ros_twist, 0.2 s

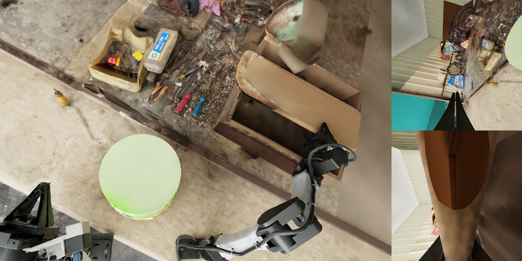R 449 -637 237, 90 -43 -12, -11 5 -99, 22. L 172 206 435, 99 -15 0, -3 -22 -98, 0. Camera 144 20 908, 33 -21 -92, 1 -98 22

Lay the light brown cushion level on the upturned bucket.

right_twist: {linear: {x: 0.000, y: -0.001, z: 0.001}, angular: {x: 0.00, y: -0.03, z: 0.00}}
right_gripper: {position: 0.000}
left_twist: {linear: {x: 0.000, y: 0.000, z: 0.000}, angular: {x: 0.00, y: 0.00, z: 0.00}}
left_gripper: {position: 0.000}
